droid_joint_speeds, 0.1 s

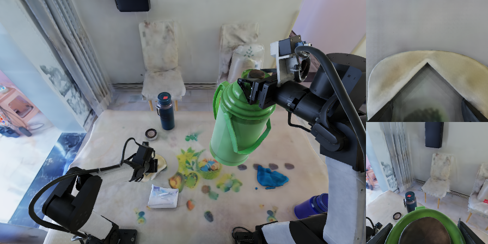R joints 14 84 135 -62 -14 -3, 316 -182 569, 87 47 -17, 48 -88 0, 73. L joints -23 93 39 -7 -13 -19, 330 205 16, 53 3 -85, 0 -100 -3, 77. Camera -63 -13 843, 63 3 -77, 2 -100 -2

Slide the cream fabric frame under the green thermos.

[0.00, 0.00, 0.00, 0.00, 0.00, 0.00, 0.65, 0.00, 0.00, -0.03, 0.04, 0.02, 0.01, 0.00]
